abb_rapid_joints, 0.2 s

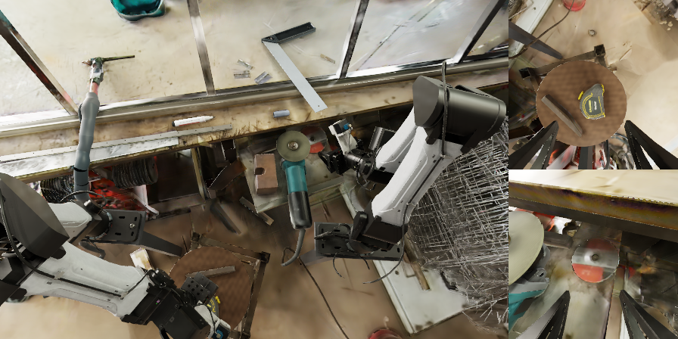R joints -14 119 16 46 -37 -38, 286 -284 51, 57 48 -66, 60 -80 -6, 69. L joints -125 106 40 -7 -2 -6, -176 56 67, -14 -26 -96, -88 48 0, 91. Camera -101 -67 823, 37 2 -93, 6 -100 0
T_ROB_R: MoveAbsJ [-13.6,118.6,16.2,46.2,-36.9,-37.6], vmax, fine, tool0;
T_ROB_R: g_MoveTo 69.0;
T_ROB_L: MoveAbsJ [-124.9,105.9,39.9,-7.0,-1.8,-6.1], vmax, fine, tool0;
T_ROB_L: g_MoveTo 91.3;

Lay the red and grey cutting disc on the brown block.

T_ROB_R: MoveAbsJ [-13.4,127.5,18.2,58.9,-41.5,-37.8], vmax, fine, tool0;
T_ROB_R: g_MoveTo 67.8;
T_ROB_L: g_MoveTo 91.8;
